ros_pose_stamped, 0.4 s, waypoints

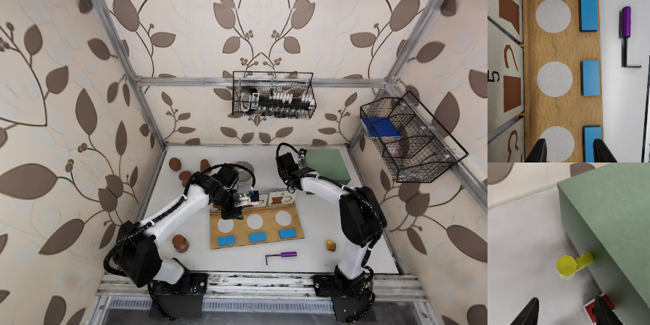R 453 -183 133, 69 -36 -63, -46 -89 0, 46. L 220 78 170, 1 -46 -89, -99 -10 4, 38. Camera -124 55 898, 63 1 -77, 1 -100 -1
right_pose: {position: {x: 0.4529, y: -0.1832, z: 0.1328}, orientation: {x: 0.875, y: -0.216, z: 0.421, w: 0.102}}
right_gripper: {position: 0.0464}
left_pose: {position: {x: 0.2200, y: 0.0779, z: 0.1700}, orientation: {x: 0.724, y: -0.648, z: 0.163, w: 0.174}}
left_gripper: {position: 0.0382}

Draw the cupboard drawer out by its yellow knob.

right_pose: {position: {x: 0.4875, y: -0.1975, z: 0.1112}, orientation: {x: 0.843, y: -0.265, z: 0.449, w: 0.129}}
right_gripper: {position: 0.0455}
left_pose: {position: {x: 0.1838, y: 0.0234, z: 0.1458}, orientation: {x: 0.741, y: -0.640, z: 0.154, w: 0.133}}
left_gripper: {position: 0.0396}
